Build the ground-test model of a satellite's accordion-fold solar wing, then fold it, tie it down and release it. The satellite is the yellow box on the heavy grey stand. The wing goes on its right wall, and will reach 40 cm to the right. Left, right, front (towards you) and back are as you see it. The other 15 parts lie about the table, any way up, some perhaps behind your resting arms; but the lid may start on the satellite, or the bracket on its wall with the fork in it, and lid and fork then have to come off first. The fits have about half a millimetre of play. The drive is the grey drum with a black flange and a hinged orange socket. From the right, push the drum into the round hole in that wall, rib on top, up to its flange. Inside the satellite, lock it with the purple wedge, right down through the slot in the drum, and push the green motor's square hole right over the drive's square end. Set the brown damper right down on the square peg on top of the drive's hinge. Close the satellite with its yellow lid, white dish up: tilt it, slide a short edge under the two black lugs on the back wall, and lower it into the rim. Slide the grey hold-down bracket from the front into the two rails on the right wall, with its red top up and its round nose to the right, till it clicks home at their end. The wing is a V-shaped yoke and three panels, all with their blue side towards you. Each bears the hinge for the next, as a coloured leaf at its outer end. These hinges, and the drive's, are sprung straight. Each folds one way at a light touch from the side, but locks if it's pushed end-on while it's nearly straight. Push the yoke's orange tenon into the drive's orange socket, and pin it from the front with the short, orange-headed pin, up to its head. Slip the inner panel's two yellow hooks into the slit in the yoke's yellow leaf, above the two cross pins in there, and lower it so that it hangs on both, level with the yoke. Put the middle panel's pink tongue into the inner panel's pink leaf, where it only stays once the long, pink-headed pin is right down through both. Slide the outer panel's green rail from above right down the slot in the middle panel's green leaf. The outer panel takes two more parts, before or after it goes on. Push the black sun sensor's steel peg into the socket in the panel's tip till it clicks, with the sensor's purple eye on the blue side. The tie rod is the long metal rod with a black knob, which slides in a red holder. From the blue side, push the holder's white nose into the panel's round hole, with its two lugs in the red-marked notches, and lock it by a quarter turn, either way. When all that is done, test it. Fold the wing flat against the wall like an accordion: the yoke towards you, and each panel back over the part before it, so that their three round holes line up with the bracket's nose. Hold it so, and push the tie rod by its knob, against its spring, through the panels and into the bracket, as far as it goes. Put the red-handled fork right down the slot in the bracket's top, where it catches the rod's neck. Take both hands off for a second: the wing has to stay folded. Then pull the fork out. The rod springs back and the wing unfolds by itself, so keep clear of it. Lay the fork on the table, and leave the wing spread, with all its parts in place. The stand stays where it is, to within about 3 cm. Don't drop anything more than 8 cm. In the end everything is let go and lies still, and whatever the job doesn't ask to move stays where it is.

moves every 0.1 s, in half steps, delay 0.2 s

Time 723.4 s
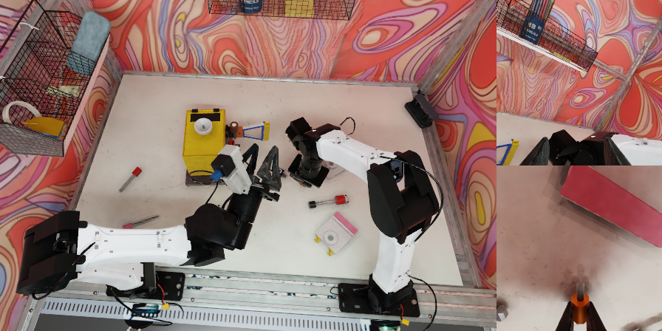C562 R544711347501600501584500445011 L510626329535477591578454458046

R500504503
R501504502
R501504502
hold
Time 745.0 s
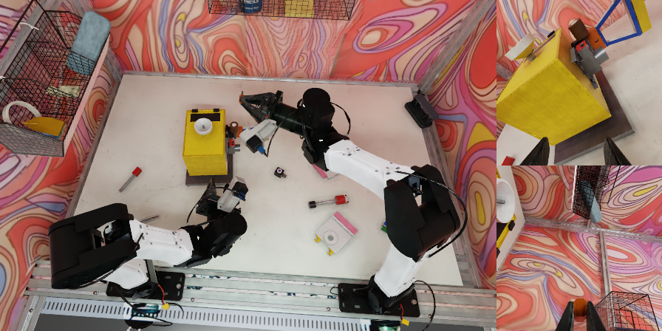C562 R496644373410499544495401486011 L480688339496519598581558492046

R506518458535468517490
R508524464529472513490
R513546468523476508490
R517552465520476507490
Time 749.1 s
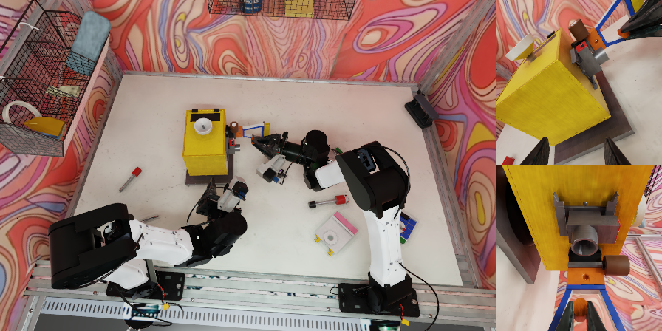C562 R504689373406503535498400502011 L480688339496519598581558492046

R498492501
R498494501
R498494501
R498496501
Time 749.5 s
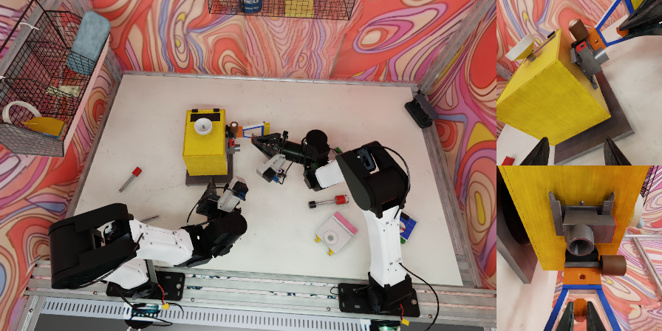C562 R504688374406502535499400501011 L480688339496519598581558492046

R498494501
R498494501
R498494501
R498494501
R498494501
R498496501
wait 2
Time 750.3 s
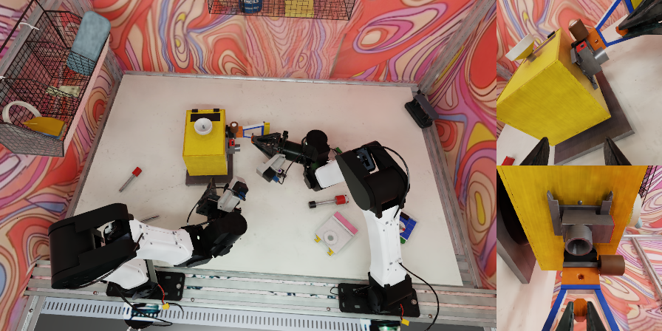C562 R504687374406501535499400500011 L480688339496519598581558492046

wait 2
R493500498
R486502495
R482502496
R482502496
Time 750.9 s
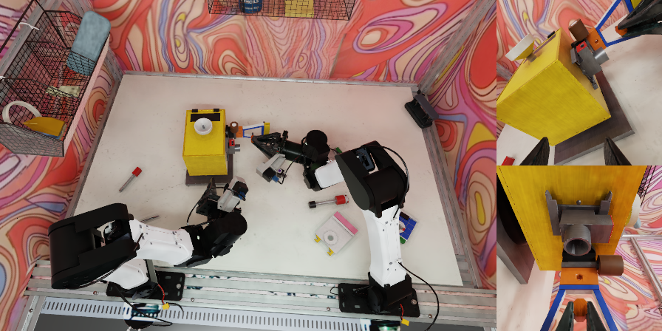C562 R503687374406500535500400499011 L480688339496519598581558492046

R484500499
R486500501
R486500501
R486502501
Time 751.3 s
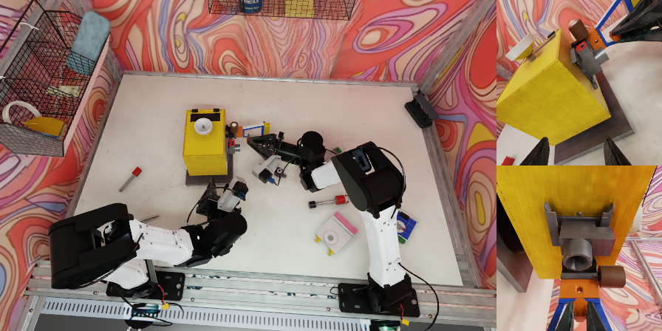C562 R500687373406500535500400499011 L480688339496519598581558492046

R487506499
R489506498
R490508500
R492506499
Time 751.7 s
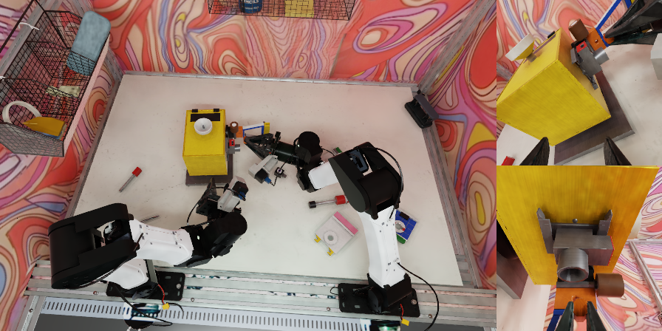C562 R498686372406499535500400498011 L480688339496519598581558492046

R494506499
R497508500
R498508501
R501508502
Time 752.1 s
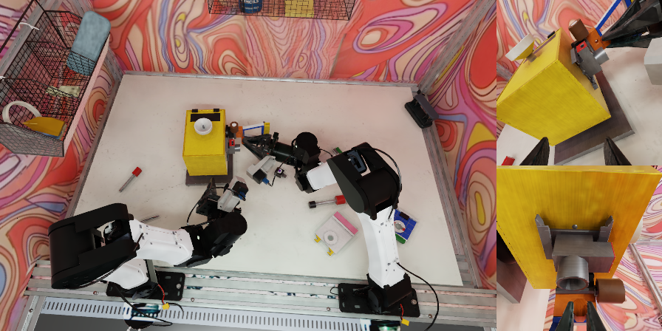C562 R497686372406499535500400498011 L480688339496519598581558492046

R500508500
R500508500
R500508500
R500508500
R500508500
R500508500
R500506500
R500504500
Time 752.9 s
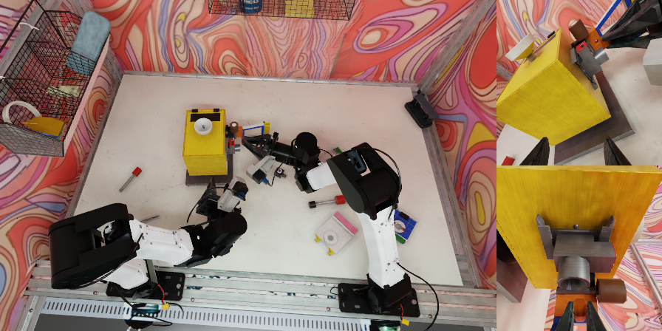C562 R497687372406499535500400498011 L480688339496519598581558492046

hold
hold
hold
hold
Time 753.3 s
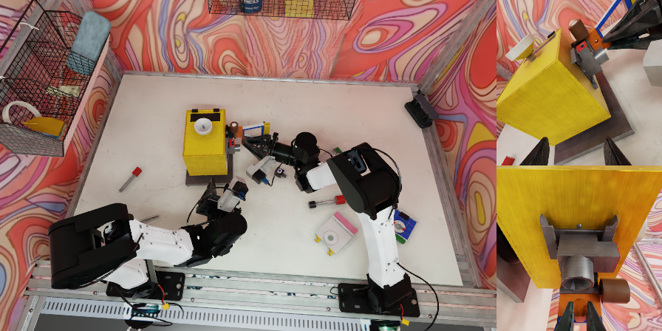C562 R497687372406500535500400499011 L480688339496519598581558492046

R496500501
R492500499
R490500500
R490500500
R491500502
R492500503500500500490
R494498502
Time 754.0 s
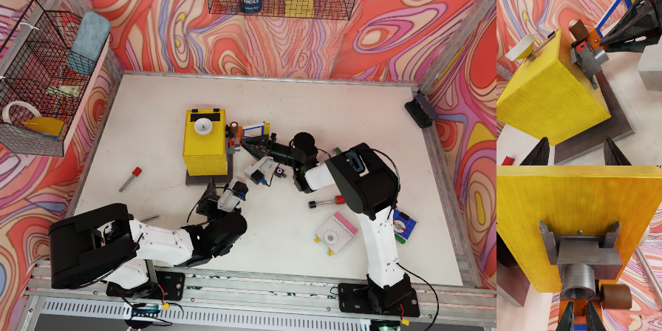C562 R495687372406500535499400500011 L480688339496519598581558492046

R494498502
R496500501
R496498501
R497498502
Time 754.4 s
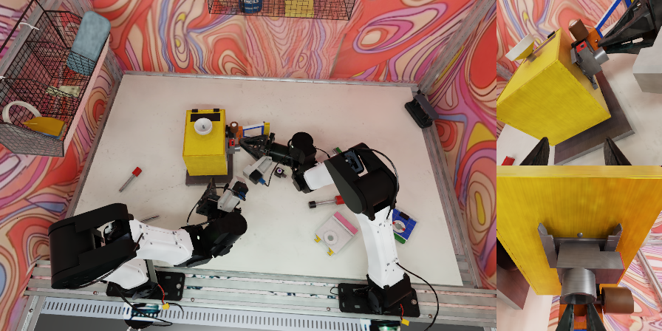C562 R494687372406501535499400500011 L480688339496519598581558492046

hold
hold
hold
hold
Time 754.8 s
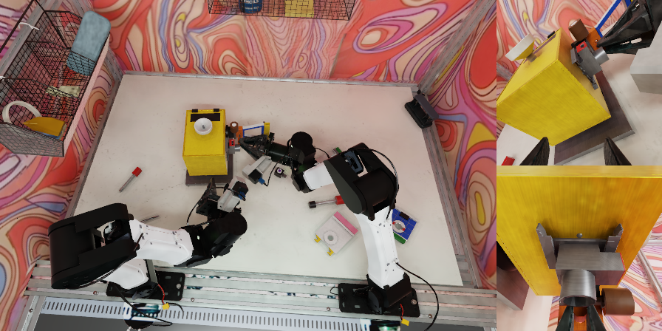C562 R494687372406501535499400500011 L480688339496519598581558492046

hold
R498500501500502500490
R498500504
R498500507
R502500509
R504500512
R506500511
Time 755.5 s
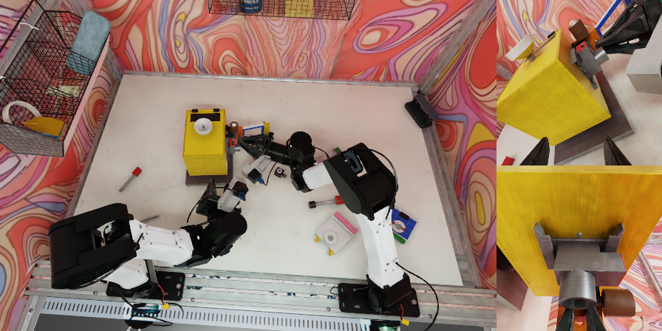C562 R493687373407500535499400500011 L480688339496519598581558492046

R507500512
R505500514
R504500512
R504500512
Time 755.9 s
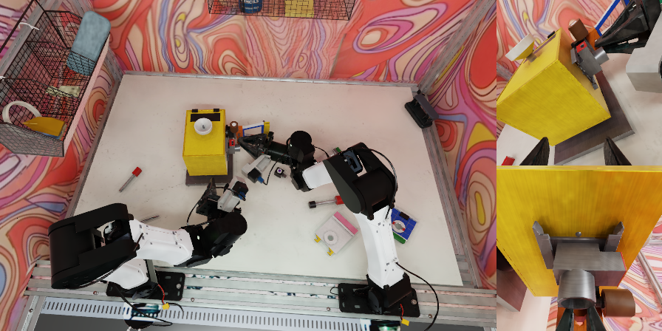C562 R493687373406500535500400499011 L480688339496519598581558492046

R505500514
R505500514
R505500514
R504500512
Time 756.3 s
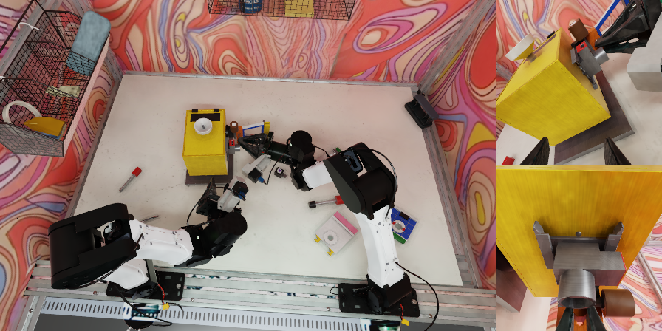C562 R493687373406500534500400499011 L480688339496519598581558492046

R503500510
R503500510497506500490
R503500510497506500490
R504500512497506500490
R504500512497506500490
R504500512497506500490
R504500512497506500490
R504500512497506500490
R506500508
R509500506498504497490
R510500507
R510500510
R507500510
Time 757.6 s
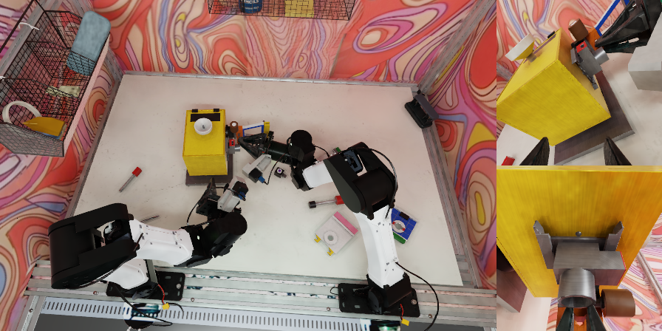C562 R493687373406500533499400499011 L480688339496519598581558492046

R507500512
R506500515
R506500515
R506500515497506500490
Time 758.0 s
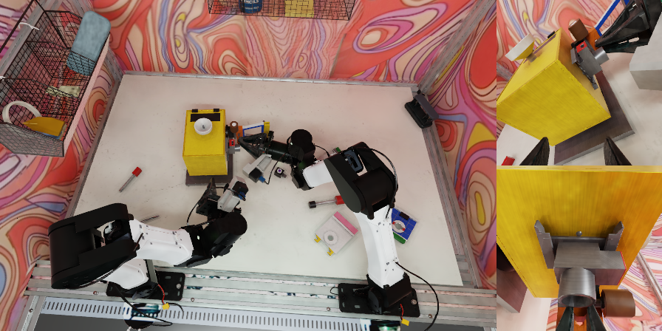C562 R493687373405501532499400499011 L480688339496519598581558492046

R506500515497506500490
R506500515497508500490
R506500515497508500490
R506500515497508500490
R506500515497508500490
R506500515497508500490
R506500515497508500490
R506500515497508500490
R506500515497508500490
R506500515497508500490
R506500515497508500490
R506500515497508500490
R509502513496508498490
R514504509494510499490
R513502511496508498490
R511500512497506500490
R513498518499510498490
R515496524500512500490
R516496525500512500490
R516498528499512498490
R518500534497514500490
R515502531494512499490
R516504528494512499490
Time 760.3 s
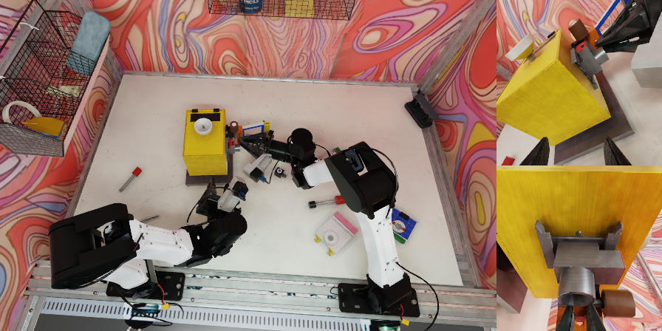C562 R494687373405501531499400500011 L480688339496519598581558492046

R516500528497512500490
R515498531500514500490
R515498531500514500490
R515498531500514500490
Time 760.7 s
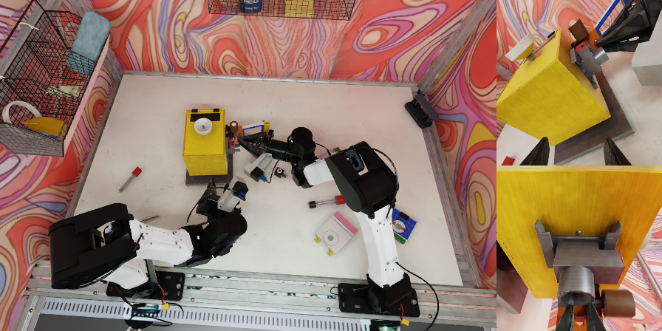C562 R494687373405501530499400500011 L480688339496519598581558492046

R515498531500514500490
R514498529500514500490
R515500531500516500490
R517500530500516500490
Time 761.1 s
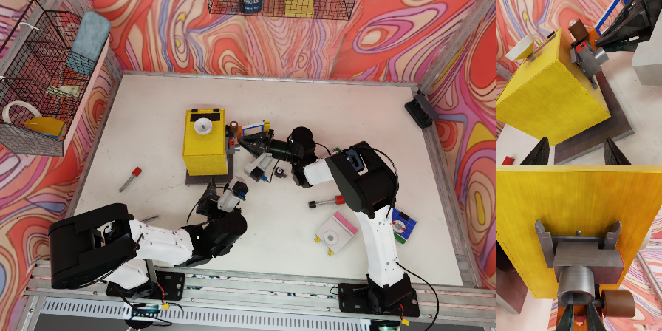C562 R494687373404501530499400500011 L480688339496519598581558492046

R516498528500516500490
R514498529500516500490
R515498531500516500490
R516500528500516500490
R514500529500516500490
R515498531500516500490
R517498530500516500490
R515500527500516500490
R514500522500516500490
R510500517500514500490
R508500511497512500490
R507500510497512500490
R506500508497512500490
R509500508497512500490
R509500506497512500490
R509502506497512500490
R510502503497512500490
R508502501497512500490
R508502501497512500490
R507502500497510500490
R509502498497510500490
R509502498497508500490
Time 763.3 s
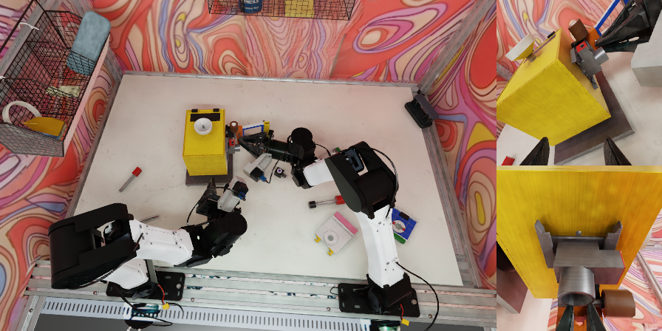C562 R493687373405501531499400500011 L480688339496519598581558492046

R509502498496508498490
R509500498496508498490
R510502500496508498490
R510502500496508498490
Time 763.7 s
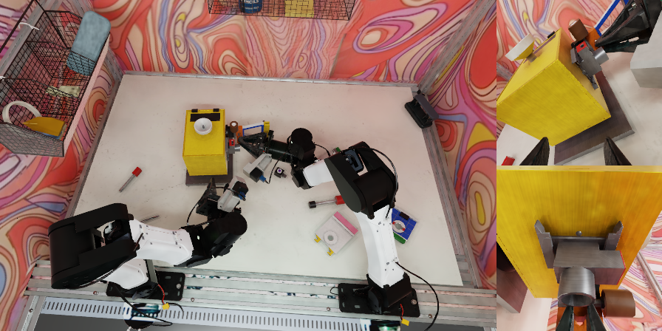C562 R493687373405501531499400500011 L480688339496519598581558492046

R510502500496508498490
R509500498496508498490
R509502498496508498490
R507500500497506500490
R506498498
R506498498
R506498498
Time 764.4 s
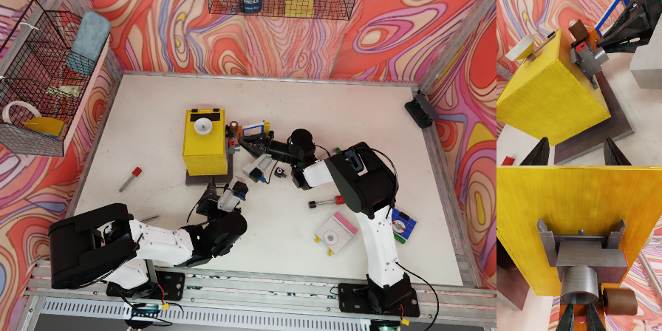C562 R494688373406501533499400500011 L480688339496519598581558492046

R506498498
R506498498
R506498498
R504498499
R502496499
R500496497
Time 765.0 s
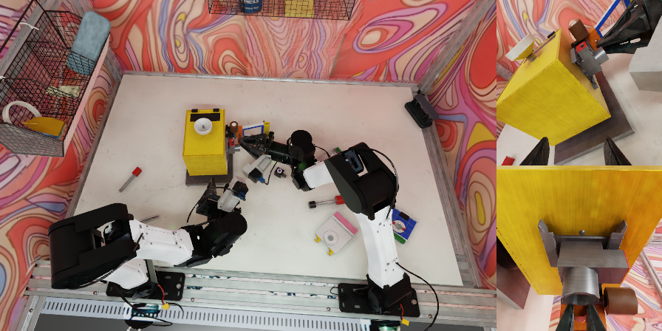C562 R494688373406502535498400501011 L480688339496519598581558492046

R500490497
R499486498
R498484497
R498484497504496502490
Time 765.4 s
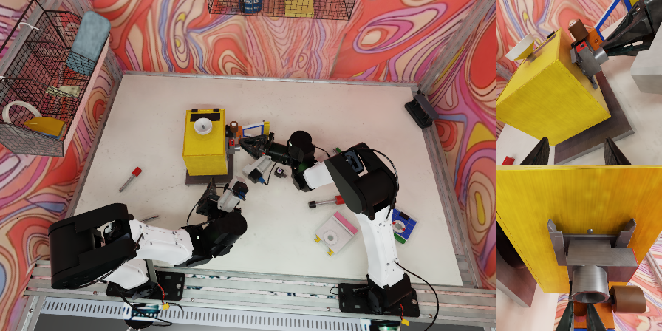C562 R494689373407504535497400503011 L480688339496519598581558492046

R498482497504496502490
R498482497505496504490
R498480497505496504490
R498480497507496502490
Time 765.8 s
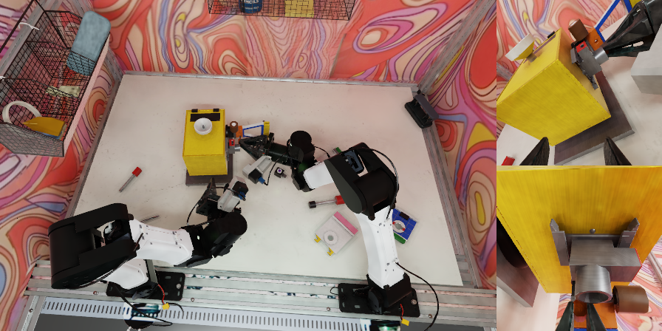C562 R494690373407505535497400504011 L480688339496519598581558492046

R498480497507496502490
R498480497507496502490
R498478497507496502490
R498478497508496504490
R498478497508496504490
R498478497508496504490
R498478497508496504490
R498478497508496504490
R498480497507496502490
R498480497507496502490
R498482497505496504490
R498484497505496504490
R498486497505496504490
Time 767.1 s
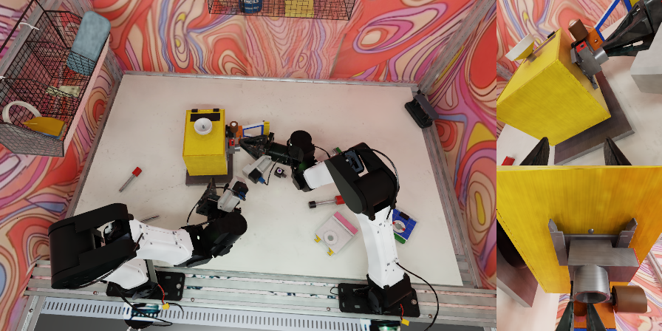C562 R494689373407504535497400504011 L480688339496519598581558492046

R499488498
R499490498
R499490498
R499492498
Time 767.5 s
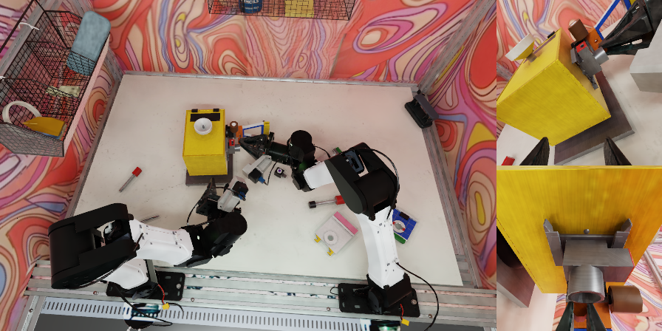C562 R494689373407503535497400502011 L480688339496519598581558492046

R499492498
R499492498
R499492498
R499492498
R499492498
R500494500
R498496501
hold
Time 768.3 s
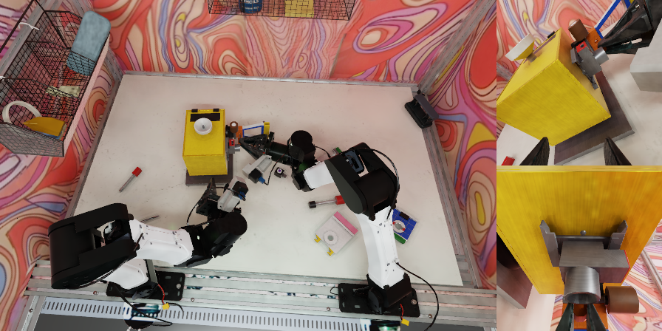C562 R494688373406502535498400501011 L480688339496519598581558492046

hold
hold
hold
hold
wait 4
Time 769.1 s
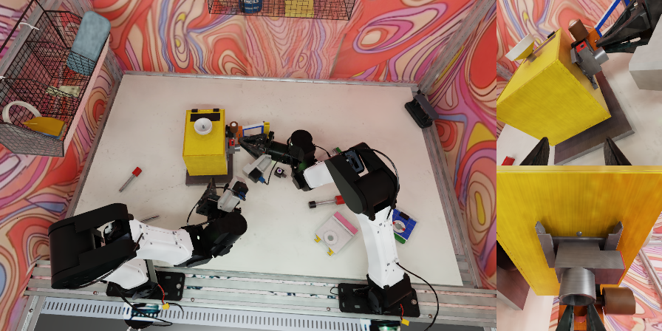C562 R494687373406502534499400501011 L480688339496519598581558492046

hold
R502500503
R502498506
R502500509500502500490
R500502510499504498490
R501502512
R501502512
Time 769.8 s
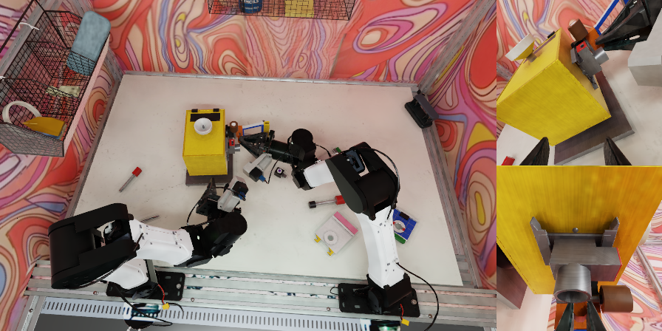C562 R494687373406501534499400500011 L480688339496519598581558492046

R501502512
R503502510
R503502510
R502502509
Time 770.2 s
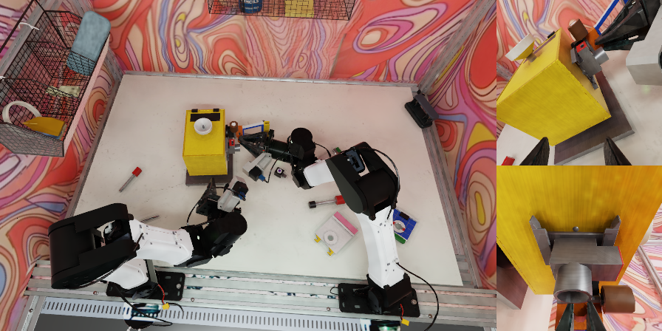C562 R494687374406502534498400501011 L480688339496519598581558492046

R502502509
R502502509
R502502509
R502502509
R502502509
R502502506
R501502504
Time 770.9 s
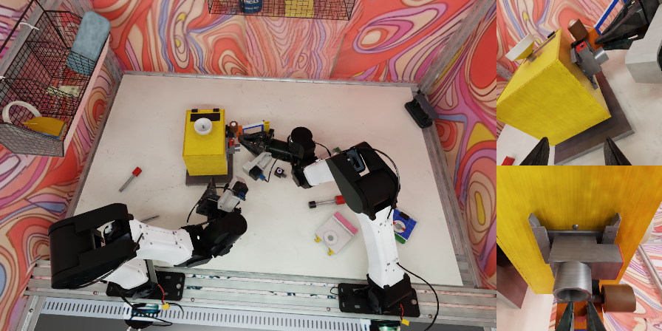C562 R494687374406502534498400502011 L480688339496519598581558492046

R502502503
R502502503
R502504503
R502502503
R502502503
R502502503
R502502503
R502502503
R501502502
R502502509
R505500516503502498490
R507498522503504498490
R509498526503506498490
R509498526504508499490
